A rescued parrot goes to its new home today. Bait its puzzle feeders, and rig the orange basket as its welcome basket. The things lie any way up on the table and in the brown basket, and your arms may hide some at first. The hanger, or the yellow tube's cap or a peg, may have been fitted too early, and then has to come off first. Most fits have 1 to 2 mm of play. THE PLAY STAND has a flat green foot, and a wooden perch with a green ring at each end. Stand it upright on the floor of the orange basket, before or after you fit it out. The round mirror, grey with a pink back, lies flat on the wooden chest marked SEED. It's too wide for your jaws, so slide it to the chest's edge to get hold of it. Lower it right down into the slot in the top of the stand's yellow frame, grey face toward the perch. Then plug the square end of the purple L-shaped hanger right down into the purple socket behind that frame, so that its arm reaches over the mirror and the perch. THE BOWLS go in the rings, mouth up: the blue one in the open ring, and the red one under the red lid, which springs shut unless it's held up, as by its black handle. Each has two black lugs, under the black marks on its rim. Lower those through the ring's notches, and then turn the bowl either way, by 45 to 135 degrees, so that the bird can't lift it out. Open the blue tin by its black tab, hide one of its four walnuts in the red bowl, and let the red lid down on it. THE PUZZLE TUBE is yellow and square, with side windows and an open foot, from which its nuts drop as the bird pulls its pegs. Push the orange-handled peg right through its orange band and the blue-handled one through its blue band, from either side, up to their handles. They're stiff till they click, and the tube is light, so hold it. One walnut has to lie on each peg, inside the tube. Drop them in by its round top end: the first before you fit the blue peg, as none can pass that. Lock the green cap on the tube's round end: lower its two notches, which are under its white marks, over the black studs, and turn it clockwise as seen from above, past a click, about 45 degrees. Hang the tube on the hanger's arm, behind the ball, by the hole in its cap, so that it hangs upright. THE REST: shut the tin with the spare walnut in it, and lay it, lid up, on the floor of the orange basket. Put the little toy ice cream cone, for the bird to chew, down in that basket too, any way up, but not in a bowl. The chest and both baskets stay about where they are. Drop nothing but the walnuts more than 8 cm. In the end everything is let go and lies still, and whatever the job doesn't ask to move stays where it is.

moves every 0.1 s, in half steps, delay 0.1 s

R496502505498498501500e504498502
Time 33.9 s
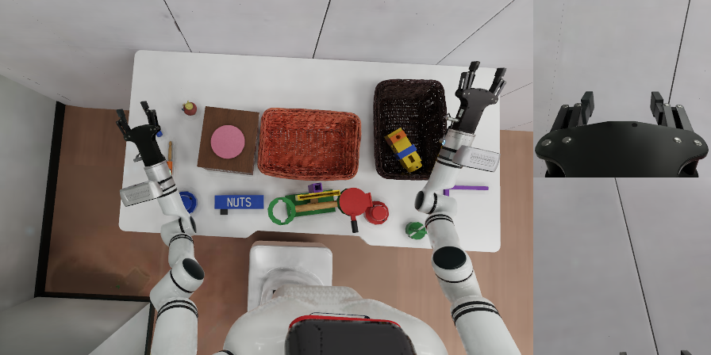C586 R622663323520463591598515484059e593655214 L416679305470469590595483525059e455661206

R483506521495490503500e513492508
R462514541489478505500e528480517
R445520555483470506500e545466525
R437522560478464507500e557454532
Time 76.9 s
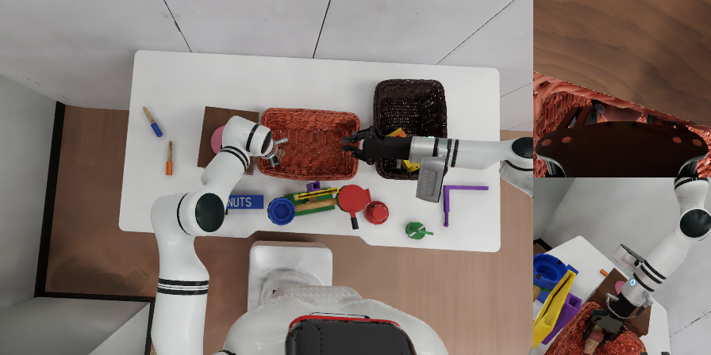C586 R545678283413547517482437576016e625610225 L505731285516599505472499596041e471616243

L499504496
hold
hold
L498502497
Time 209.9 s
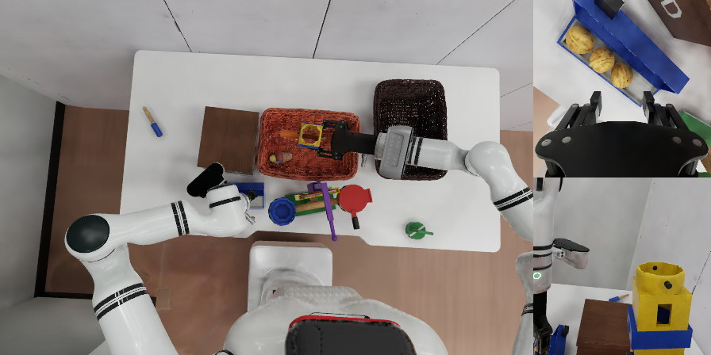C586 R526677286413543522516482597044e622627221 L483721246502600500575499566043e433619232

R503500501494504502490 L501514497499504503500
R504500499494502502490 L501512497
L502506499
hold
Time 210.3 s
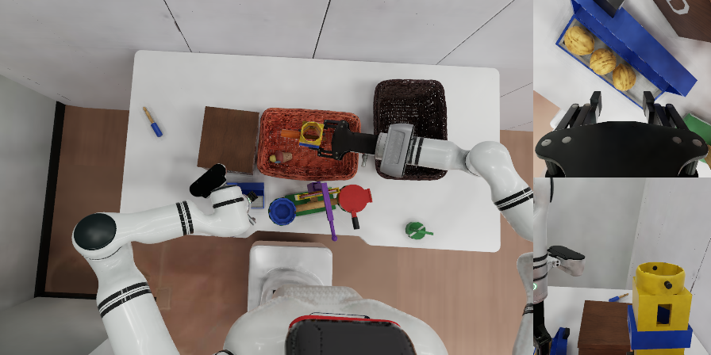C586 R527677286413543523518486597044e622627221 L482723246500600500576500565043e435621233

hold
hold
L500520500
L500536500
L501536497
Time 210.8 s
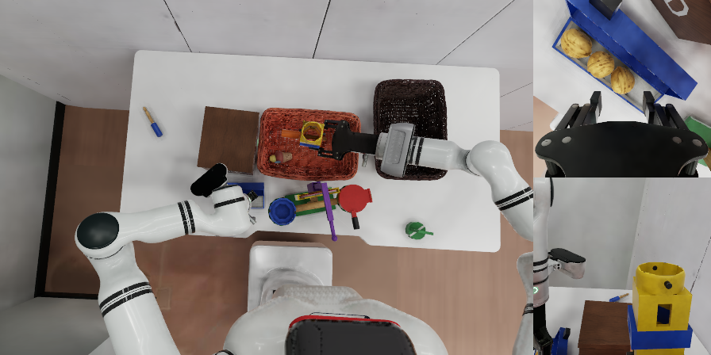C586 R527677286413543522518486597044e622627221 L482725246500600500576500565043e435622233

L501530497
L501526497
L499522496
L501514497
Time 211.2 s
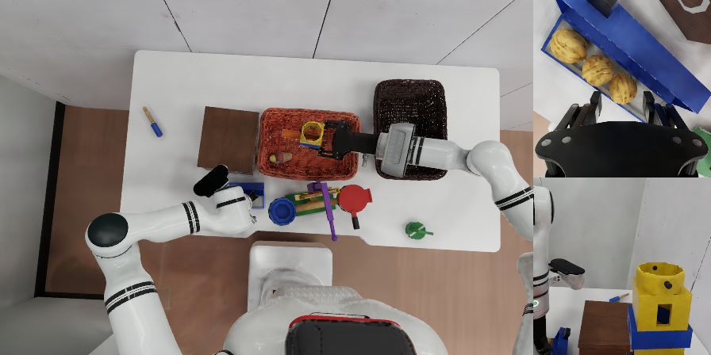C586 R527677286413543522518486597044e623627221 L482731246500600500576500565043e436625232

L499512498
L499514498
L499516498
L501516497
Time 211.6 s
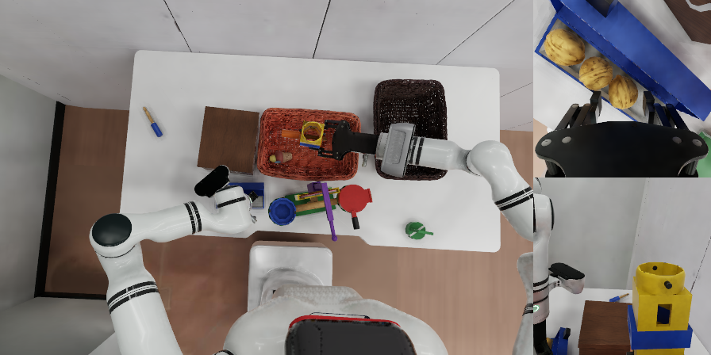C586 R527677286413543522518486597044e623627221 L482733246500600500576500565043e437627232

L501512497
L499506496
hold
hold
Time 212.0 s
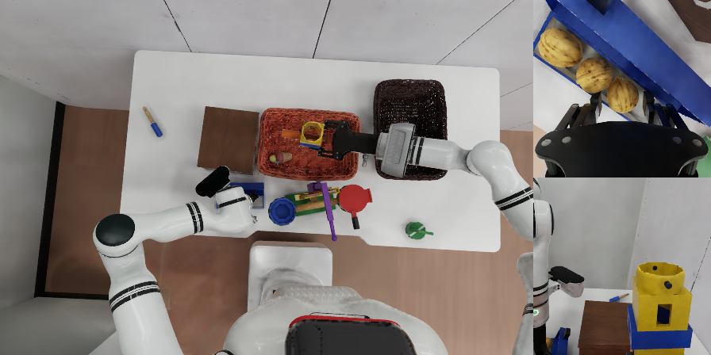C586 R527677286413543522518486597044e623627221 L483735246500600500576500565043e437628231

hold
L499500498498500501460
L499500498498500501460
L500500500500500500470
L501500502500500500474
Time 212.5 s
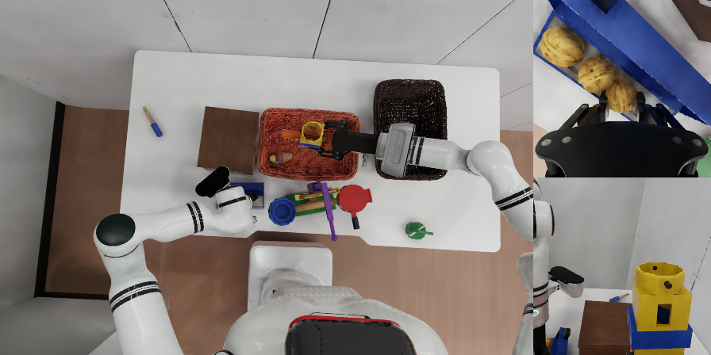C586 R527677286413543522518486597044e623627221 L482736246500600499576500565027e437628232

L500500500500500500474
L500500500500500500474
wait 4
L500490500
L500480500
L501458504
L502440506501502502490
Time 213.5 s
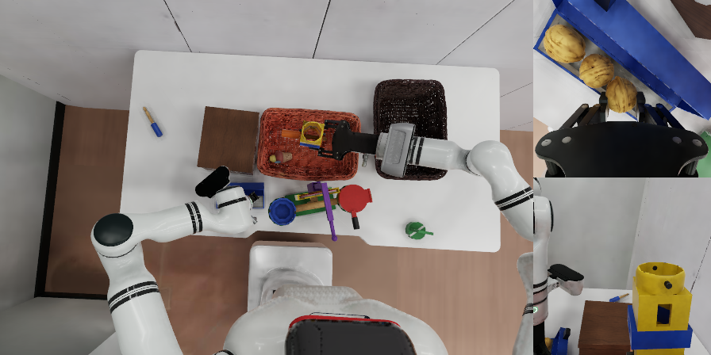C586 R527677286413543522518486597044e623627221 L483734245500600499576500565027e437627232

L510424515504508502490
L519416521506512501490
L526410529507516500490
L529406529508520502490
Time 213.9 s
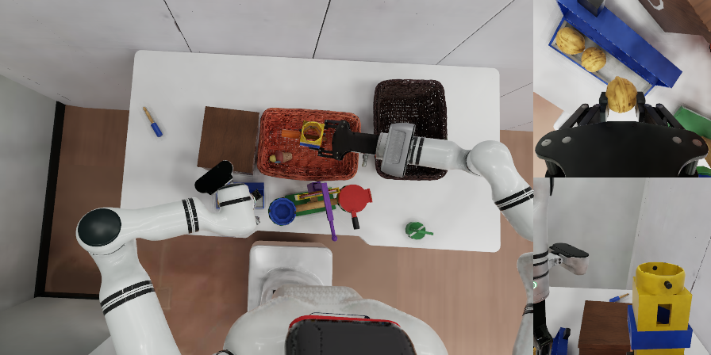C586 R527677286413543522518486597044e623627221 L486718248500600501580500560027e437617235

L528402532512522500490
L528400532513524498490
L521400529514522500490
L521398529516522499490
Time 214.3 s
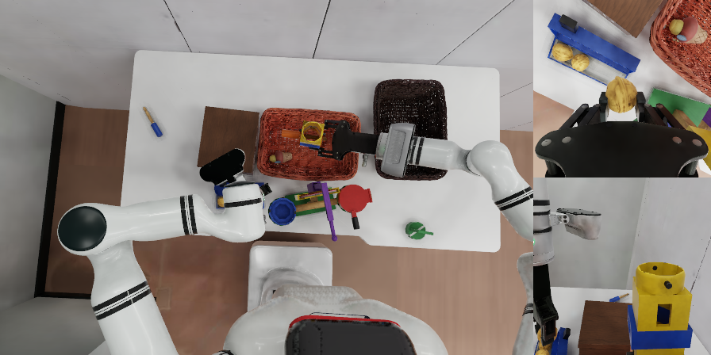C586 R527677286413543522518486597044e623627221 L492699253501600508588495546027e440604238

L521398529517522496490
L520398530517522496490
L521400532519522497490
L525400534521522499490
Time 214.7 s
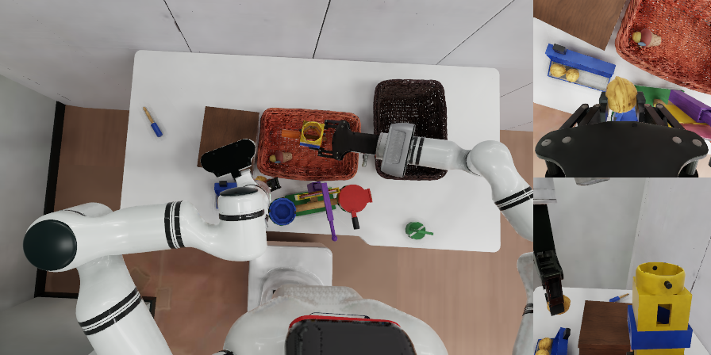C586 R527677286413543522518486597044e623627221 L496681258505598517594489532027e440594237

L531404537521524499490
L536406541521524499490
L541412545522524500490
L549418549520526501490
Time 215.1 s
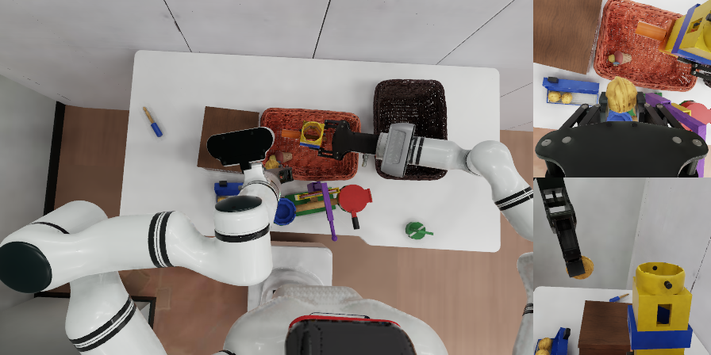C586 R527677286413543522518486597044e623627221 L503660266511594531598485511027e442583235

L558428553519526504490
L564436554518526505490
L556460542514522503490
L540482531508512502490
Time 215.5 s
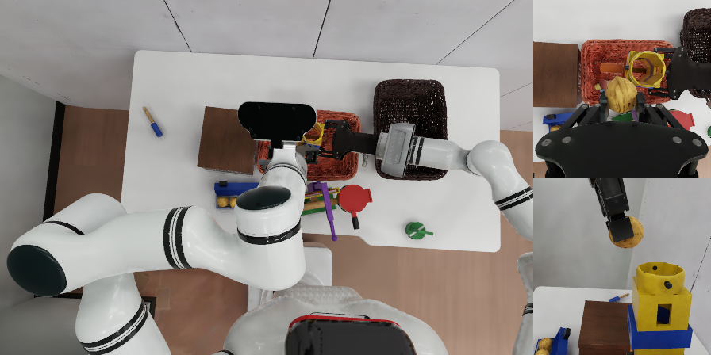C586 R527677286413543522518486597044e623627221 L514646276515590541599488490027e449579236

L529494522505508504490
L524494515504508502490
L515506509
L509514506
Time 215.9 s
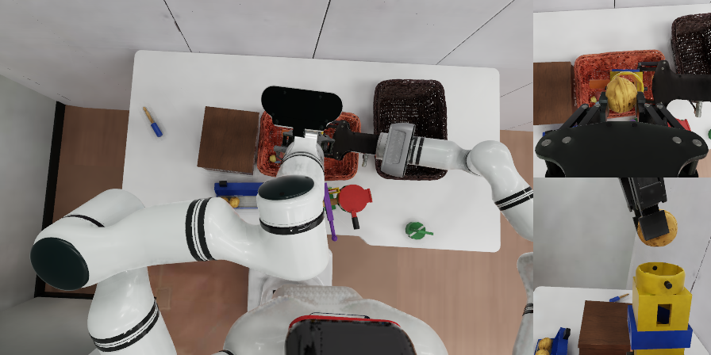C586 R527677286413543522518486597044e623627221 L520644281516589543598490483027e454579238

L506516506500500500490
L505516504
L505516504500500500490
L505516504
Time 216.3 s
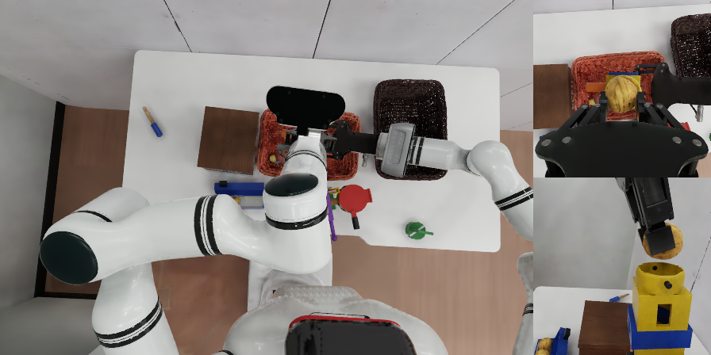C586 R527677286413543522518486597044e623627221 L521647282516588544598490483027e455580239

L504512502500502500490
L501506502
hold
hold
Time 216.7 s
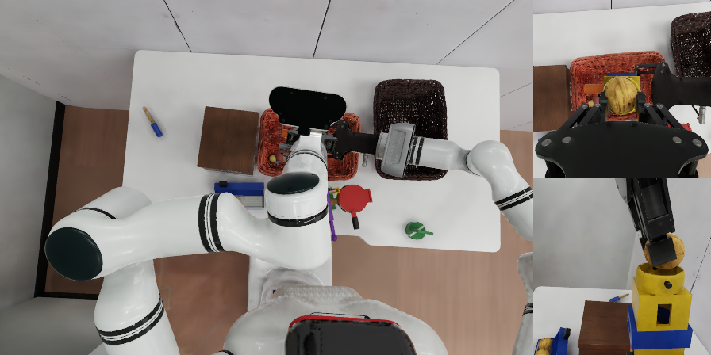C586 R527677286413543522518486597044e623627221 L522649282517588544598491482027e456581239

hold
L500502500500500500520
L500502500500500500520
L500502500500500500517
hold
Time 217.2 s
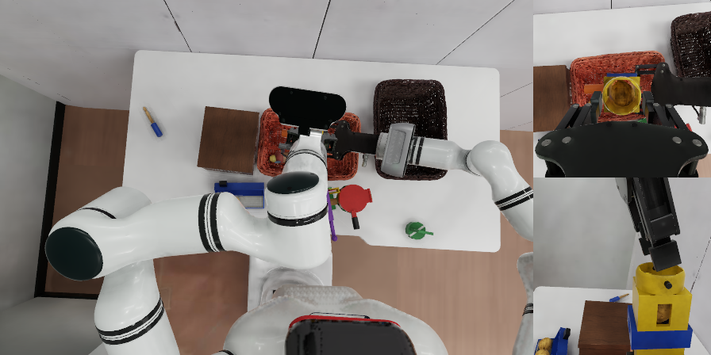C586 R527677286413543522518486597044e623627221 L522649282517588544598491482044e456581239

hold
hold
hold
L497490495
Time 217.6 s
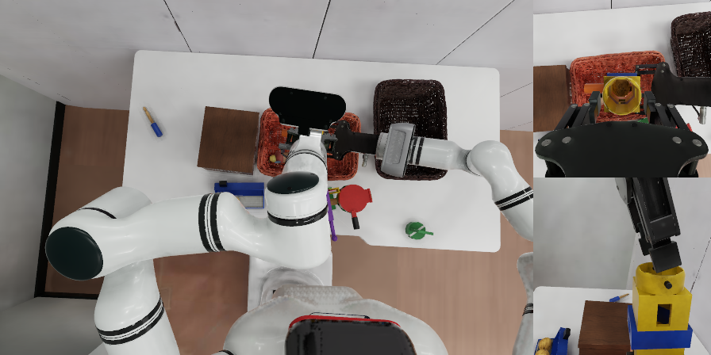C586 R527677286413543522518486597044e623627221 L522649282517588544598491481045e456581239

L495480489
L489462483
L484450479503498501500
L465472487503494501500
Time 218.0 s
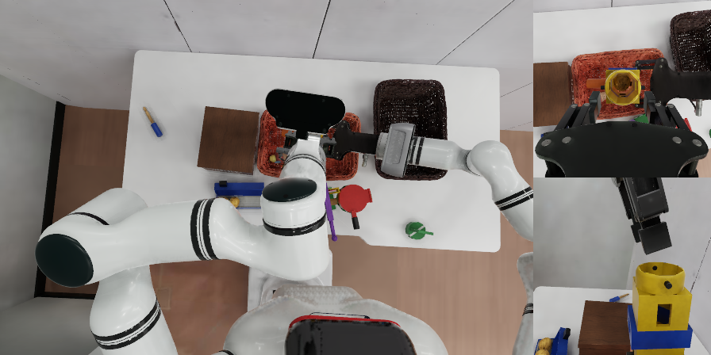C586 R527677286413543522518486597044e623627221 L520645279517589543598491482045e454579238

L449498495501492502500
L437526506499488503500
L437538513501488502500
L439542513501488502500
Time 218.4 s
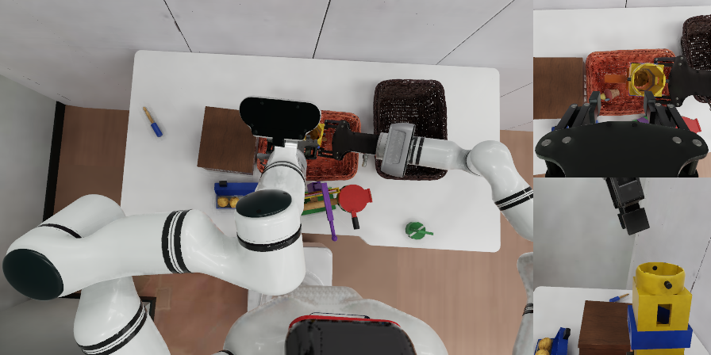C586 R527677286413543522518486597044e623627221 L511646279513588545599492488045e448578236

L439542513501488502500
L442544514501488502500
L439546513499488503500
L439544513499488503500
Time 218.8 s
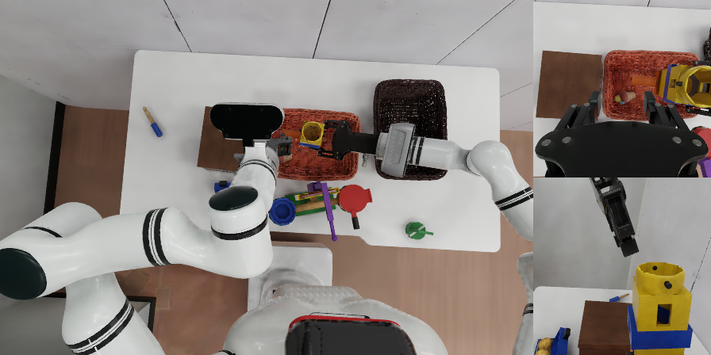C586 R527677286413543522518486597044e623627221 L499655281508588546600493495045e440582234

L439544513501488502500
L441544512501488502500
L440546511501488502500
L439544513500488500500
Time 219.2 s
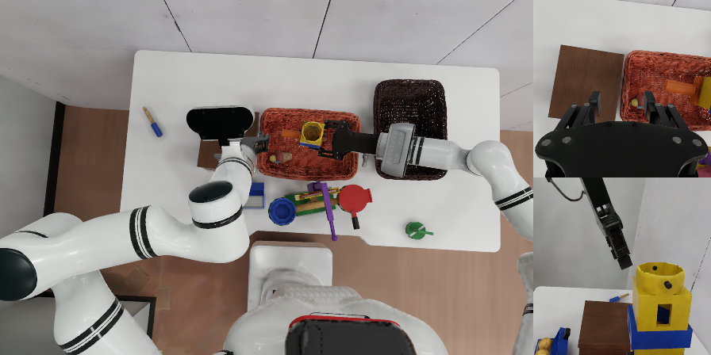C586 R527677286413543522518486597044e623627221 L489663283504588547600494502045e434586232

L438544512498488501500
L438544512501488502500
L438546512501488502500
L438546512499488503500
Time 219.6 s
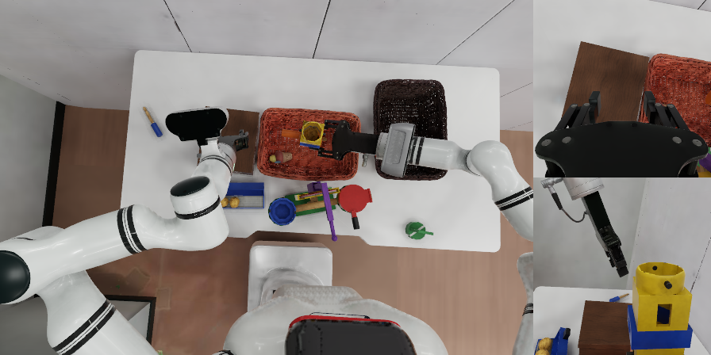C586 R527677286413543522518486597044e623627221 L476673286499588547599495511045e428591229

L438544512499488503500
L441544512501488502500
L442546509501488502500
L440548511501488502500
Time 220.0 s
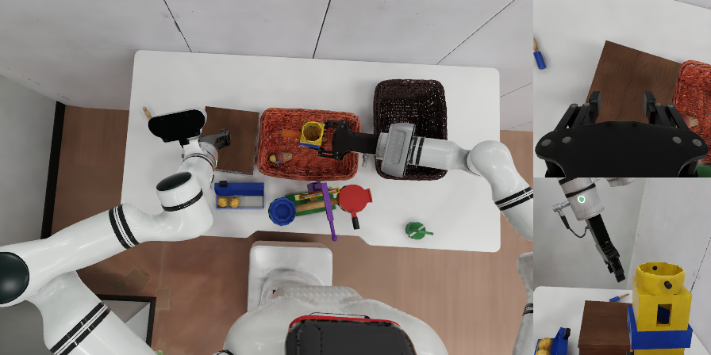C586 R527677286413543522518486597044e623627221 L465682288494588548598496519045e424595226

L440548511500488500500
L442546509498488501500
L442546509499488503500
L442546509501488502500
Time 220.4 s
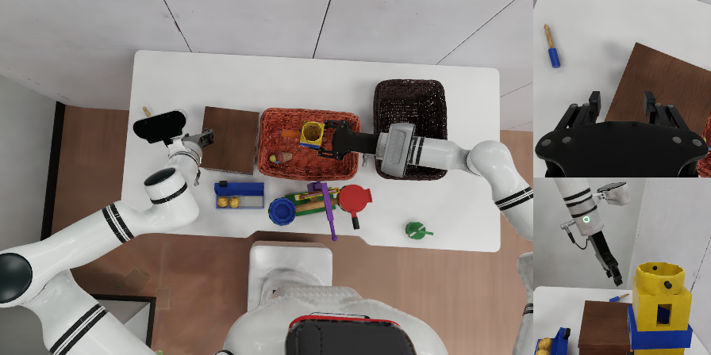C586 R527677286413543522518486597044e623627221 L453691291490588547596497527045e420600223

L441546508501488502500
L439546509499488503500
L442548509498488501500
L442546509500490500500
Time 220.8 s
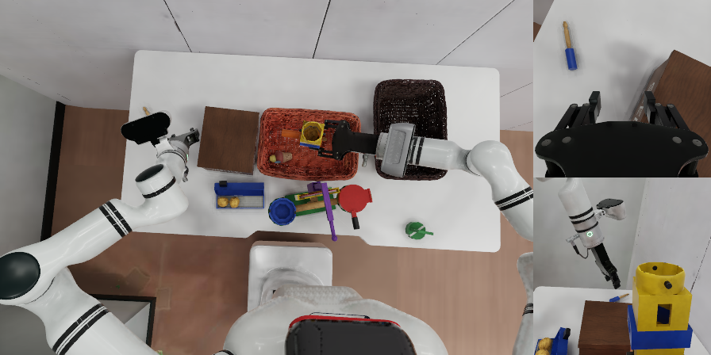C586 R527677286413543522518486597044e623627221 L441700293485587546594498534045e419605222

L442546509501490502500
L441548508501488502500
L445548507501488502500
L442548507499488503500
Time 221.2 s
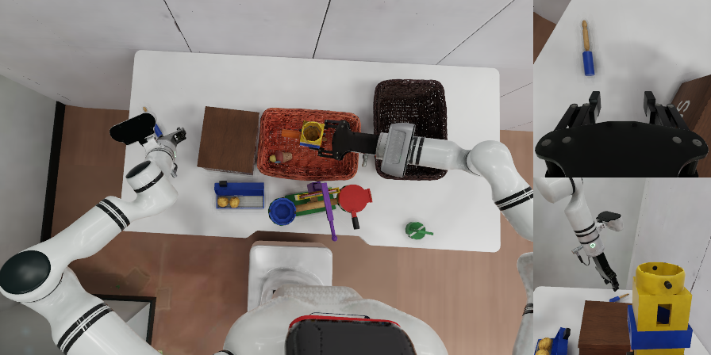C586 R527677286413543522518486597044e623627221 L430710295480587546591499542045e418610220

L448544508499490503500
L455538508500490500500
L467528505500494500500
L474524505500494500500
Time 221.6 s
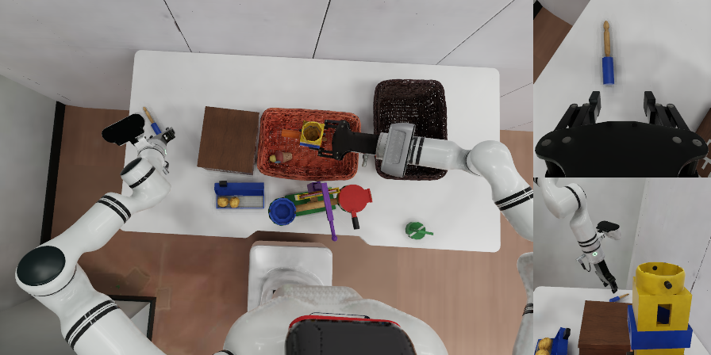C586 R527677286413543522518486597044e623627221 L420718296476587544588500547045e419615221

L480524506
L484522505
L486518504500498500500
L489514505
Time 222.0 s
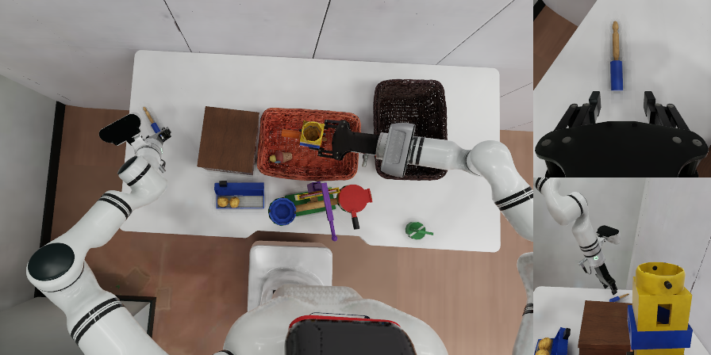C586 R527677286413543522518486597044e623627221 L416722297475586544587500549045e420618221

L491512504500496500500
L489510502
L491510504
L492510505
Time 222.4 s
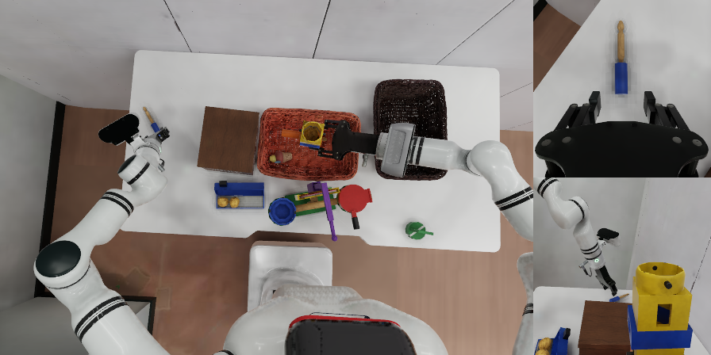C586 R527677286413543522518486597044e623627221 L414724298475586543586500551045e421620221

L495506503
hold
hold
hold
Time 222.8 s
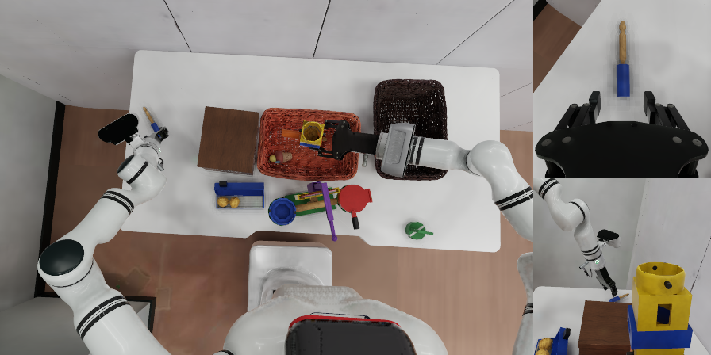C586 R527677286413543522518486597044e623627221 L413726298475587543586500551045e422622222

L493520512498500501489
L489536519498500501489
L494538520502498499492
L498532518
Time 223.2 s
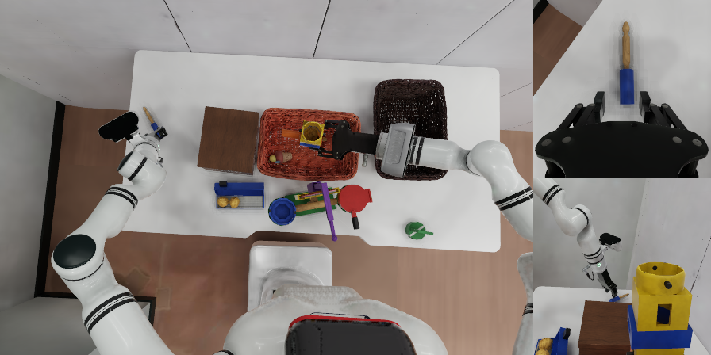C586 R527677286413543522518486597044e623627221 L411730301474587543586501551035e425625223

L497526514
L499520513
L501512509
L501510509
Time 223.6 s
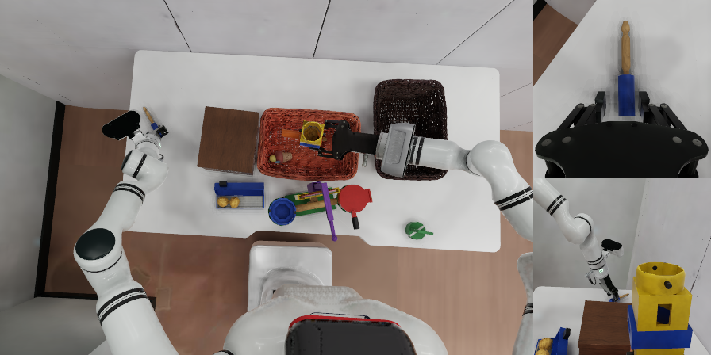C586 R527677286413543522518486597044e623627221 L409735303474586543586501551034e429630225

L499510510
L501512509
L501512509
L500512507
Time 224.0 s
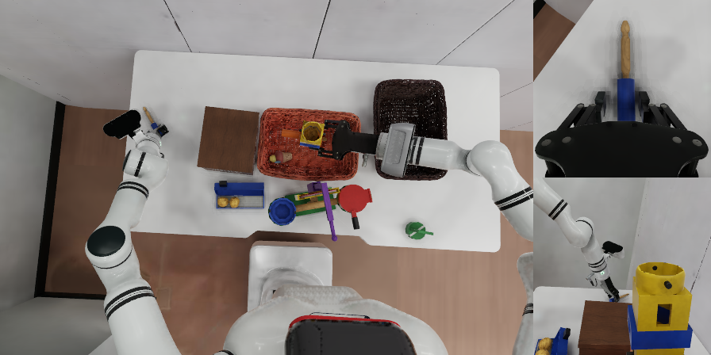C586 R527677286413543522518486597044e623627221 L409737304474586543586501551034e432632226

L502506506
L505502504
L502498503
hold
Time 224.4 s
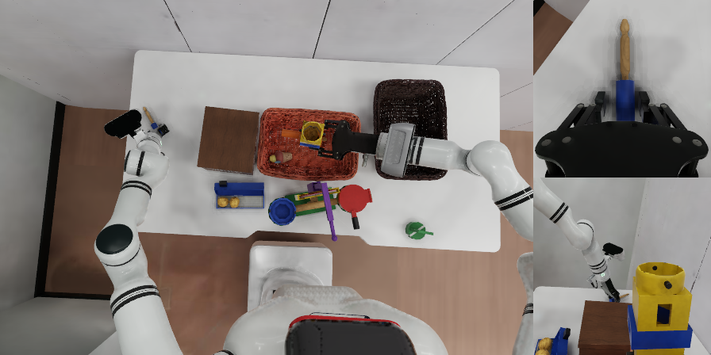C586 R527677286413543522518486597044e623627221 L409739305474586543586500551034e435634226

hold
hold
L501498502500500500466
L501498502500500500466
L501498502500500500479
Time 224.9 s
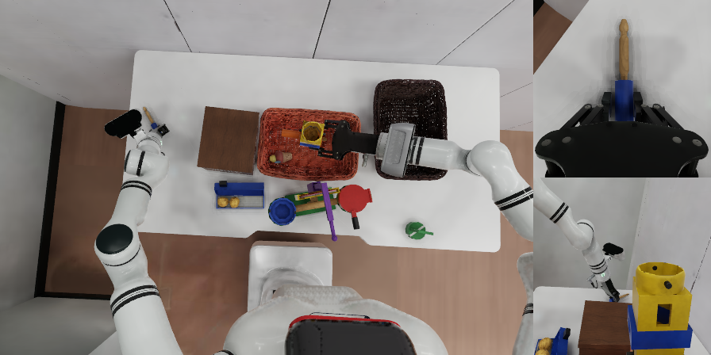C586 R527677286413543522518486597044e623627221 L409738305474586543586500551019e435634226

L498500501500500500484
L500500500500500500484
L500500500500500500484
L505494497
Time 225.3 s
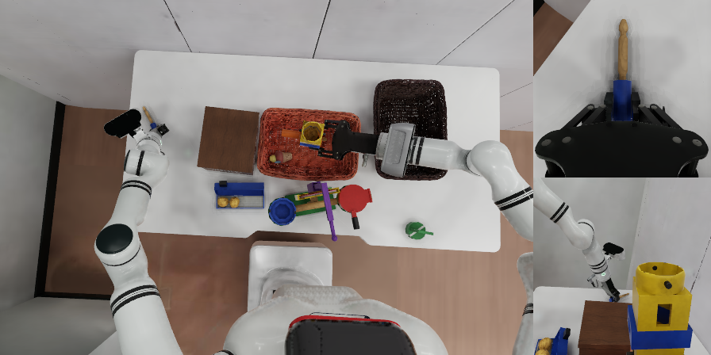C586 R527677286413543522518486597044e623627221 L409738305474586543586500552017e435634226

L503488493
L506472487
L507458478
L512444475
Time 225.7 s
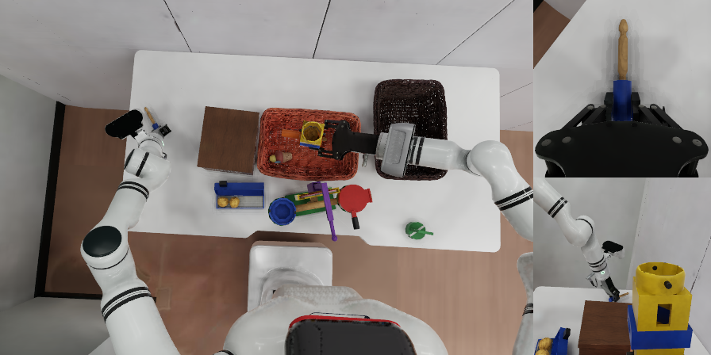C586 R527677286413543522518486597044e623627221 L412735304475587543585499552017e430629225

L515436471
L524436470501504497490
L534436471503506493490
L549440468506510484490
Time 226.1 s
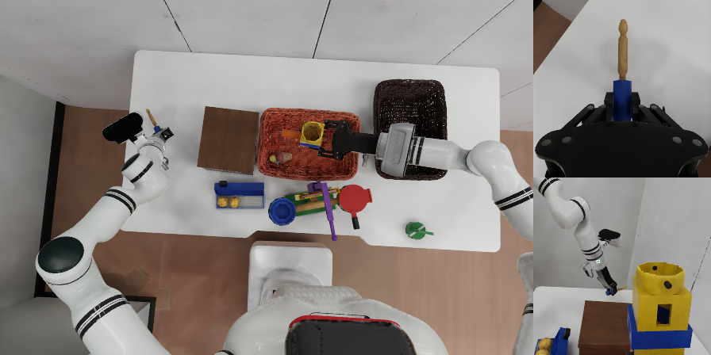C586 R527677286413543522518486597044e623627221 L417724299477587544586498551017e422619223

L563444468507516478490
L559452469507514478490
L554460472507512478490
L548466475507510481490
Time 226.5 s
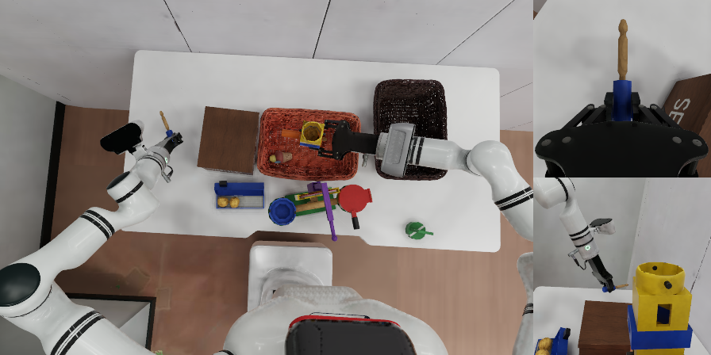C586 R527677286413543522518486597044e623627221 L430713293493587549589483542017e414609215

L547468474505510482490
L555468474506512480490
L552468473506512480490
L551468472506512480490
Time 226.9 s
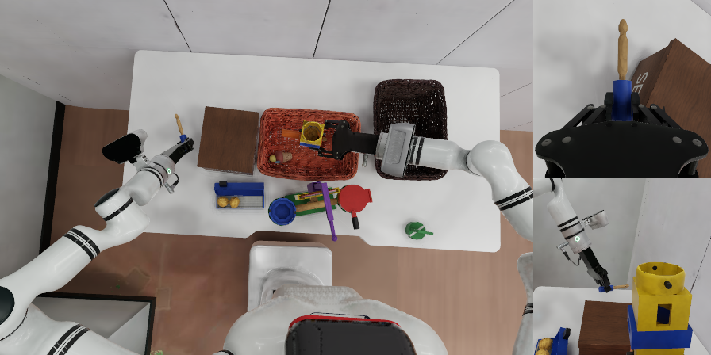C586 R527677286413543522518486597044e623627221 L443705288512584554589467532017e410603209

L554468472506512480490
L551470472505510482490
L552470471505512482490
L557470470506512480490
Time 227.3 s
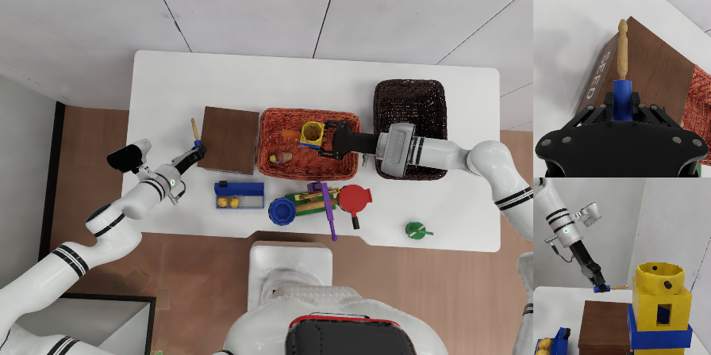C586 R527677286413543522518486597044e623627221 L455699282528579555586454523017e408598204

L554472472506512480490
L554472469504512481490
L554470469504512481490
L557468474507512481490
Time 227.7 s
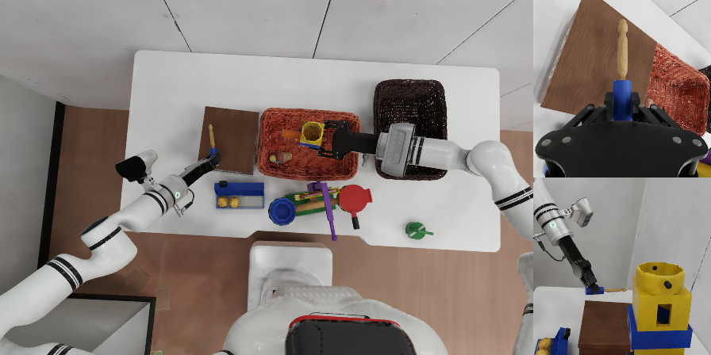C586 R527677286413543522518486597044e623627221 L467693276544572554580441514017e408595201

L555470471507512481490
L556472466506514480490
L555476467504512481490
L554474469506512480490
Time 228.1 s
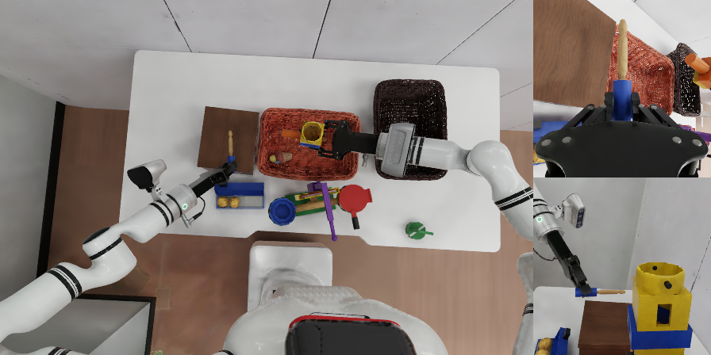C586 R527677286413543522518486597044e623627221 L478687270558562553571430504017e407595200

L559472466506514477490
L555476467506512480490
L553476468504512481490
L557474463505514478490
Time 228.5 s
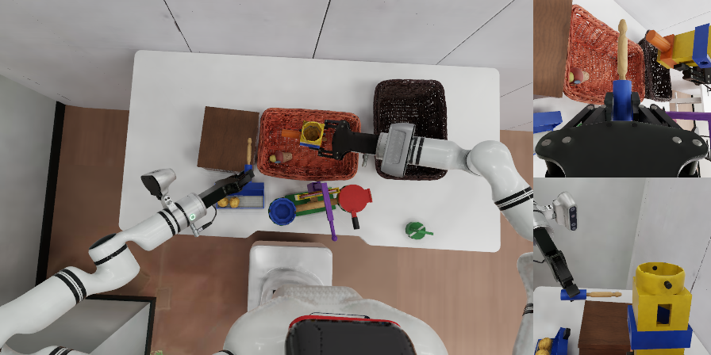C586 R527677286413543522518486597044e623627221 L488682265569552550562422495017e407598199

L553476468506512480490
L548480471505510482490
L545482473505510485490
L540482477505510485490
